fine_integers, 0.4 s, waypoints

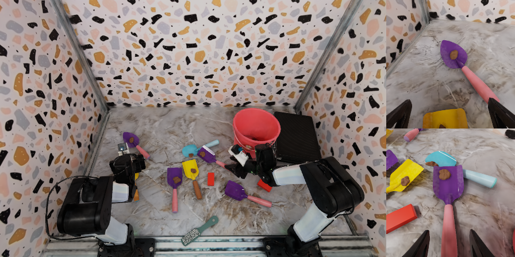R 339 -111 58, 49 69 -53, 82 -57 1, 50. L 355 357 80, 87 25 -43, 26 -96 -1, 93. Camera -138 67 871, 65 -1 -76, -1 -100 0
33873,-11145,5791,-21419,-11278,-11915,5001,35529,35652,8000,-25093,-3264,-15865,9260

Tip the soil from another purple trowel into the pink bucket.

35248,-9746,5563,-21025,-11471,-12367,5036,35534,35657,8005,-25091,-3267,-15866,9260
